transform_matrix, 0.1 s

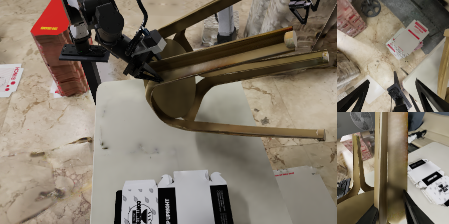R 436 88 1065, 27 83 -48, 94 -35 -8, 34. L 113 563 1055, 28 40 -87, 82 -57 1, 92. Camera 957 133 1597, -59 -3 -80, -6 100 1
right matrix: 0.230 0.935 0.269 0.436 0.429 -0.346 0.835 0.088 0.874 -0.076 -0.481 1.065; gripper: 0.034
left matrix: 0.492 0.824 0.282 0.113 0.719 -0.567 0.402 0.563 0.491 0.005 -0.871 1.055; gripper: 0.092

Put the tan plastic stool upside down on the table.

right matrix: 0.197 0.955 0.222 0.447 0.419 -0.287 0.861 0.105 0.886 -0.076 -0.457 1.035; gripper: 0.000
left matrix: 0.492 0.824 0.282 0.113 0.720 -0.567 0.401 0.563 0.490 0.005 -0.872 1.055
